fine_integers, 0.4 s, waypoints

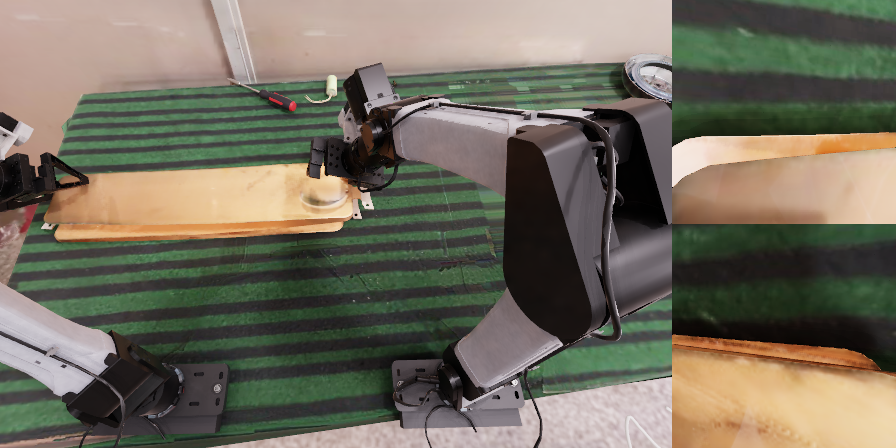R 361 -42 85, 29 42 -86, 6 -91 -42, 95. L 340 463 85, 42 -33 -85, 6 -92 39, 95. Camera -5 -33 587, 46 -2 -89, -2 -100 1
36150,-4163,8540,-26715,30,-4185,9460,33962,46315,8497,26980,2004,5740,9460

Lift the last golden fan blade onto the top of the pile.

36213,5,9823,-25588,-540,-4391,9446,33284,43733,10054,25471,1999,5347,9460
